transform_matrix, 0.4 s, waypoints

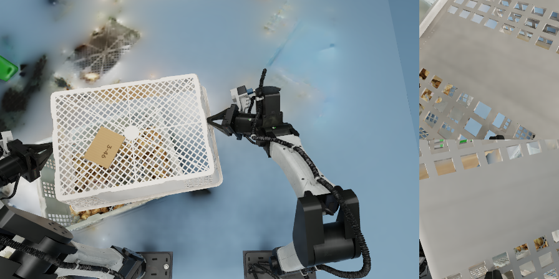R 396 -10 360, 29 87 -40, -7 -40 -91, 0. L 312 424 377, 71 -46 -53, 45 -29 85, 0. Camera 67 4 1059, 36 -1 -93, -1 -100 1
right matrix: 0.956 -0.069 0.286 0.396 -0.289 -0.400 0.870 -0.010 0.054 -0.914 -0.402 0.360; gripper: 0.000
left matrix: 0.545 0.446 0.710 0.312 0.838 -0.289 -0.462 0.424 -0.001 0.847 -0.531 0.377; gripper: 0.000

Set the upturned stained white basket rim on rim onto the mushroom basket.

right matrix: 0.993 0.035 0.113 0.390 -0.099 -0.273 0.957 0.064 0.064 -0.961 -0.267 0.375
left matrix: 0.498 0.427 0.755 0.299 0.860 -0.129 -0.494 0.431 -0.114 0.895 -0.432 0.393
